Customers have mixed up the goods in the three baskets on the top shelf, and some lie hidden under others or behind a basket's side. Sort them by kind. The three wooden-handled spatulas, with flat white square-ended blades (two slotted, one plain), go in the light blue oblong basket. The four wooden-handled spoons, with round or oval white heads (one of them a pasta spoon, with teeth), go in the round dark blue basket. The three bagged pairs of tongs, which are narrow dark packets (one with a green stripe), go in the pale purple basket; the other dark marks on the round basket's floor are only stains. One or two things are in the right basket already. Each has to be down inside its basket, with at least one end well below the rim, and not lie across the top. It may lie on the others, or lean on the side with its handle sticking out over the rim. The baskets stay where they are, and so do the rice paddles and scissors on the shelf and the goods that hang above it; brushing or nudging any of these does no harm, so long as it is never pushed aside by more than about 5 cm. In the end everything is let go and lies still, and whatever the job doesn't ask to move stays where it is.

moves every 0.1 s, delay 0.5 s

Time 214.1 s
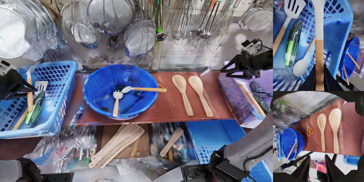C546 R601582358458580543587549495040 L394599338525586545580456540016

R600549521499499475500 L466536491498515529490
R600554523499498475500 L472532490498512526490
R582567523498497479500 L482530488497509519490
R565579524498497483500 L490530488497506513490
R540572520497497489500 L498526489497503506490
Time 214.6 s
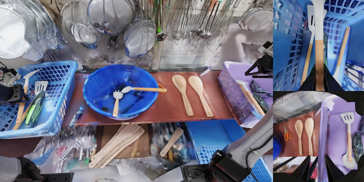C546 R632588362480588544596525493040 L377616340497591542597493522016

R524563517497497493500 L505525490497502501490
R517548514498498495500 L505515494
R513541511498498496500 L505508496499500497490
R510536509498498497500 L506507495499500496517
R507535507497498498500 L507507495499499496517
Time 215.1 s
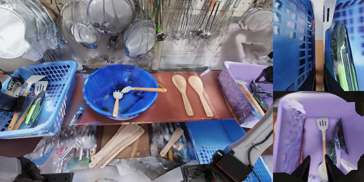C546 R659605369499590543600504493040 L368626339476587543597523507016

R506534505496498499500 L507508495499499496515
R506532504496498499500 L508509492497499495500
R506532503496498499500 L509511490497499494500
R506532503496498500500 L510511490496499494500
R506532503495498500500 L528495477492501486500
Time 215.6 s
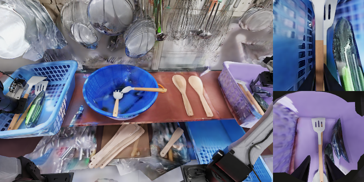C546 R663612371503589545600500493040 L367627340473585544596527506024

R506532503495498500500 L545479465487502479500
R506532503495498500500 L563469459484501475510
R506530503496498499500 L577466457483500474510
R506528503496498499500 L591490451480500473506
R506528503496498499500 L597513444476499472500
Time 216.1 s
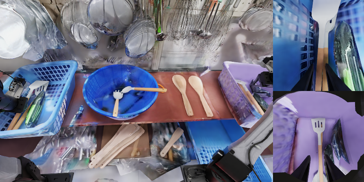C546 R663612372503589545600499494040 L366626341472585545596528506032

R506528503496498499500 L588522450477501475500
R506528503496498499500 L575524457480503479500
R506528503496498499500 L546530474486500484500
R505525503497499499500 L524535487492497488500
R503517502 L513535488493495490500
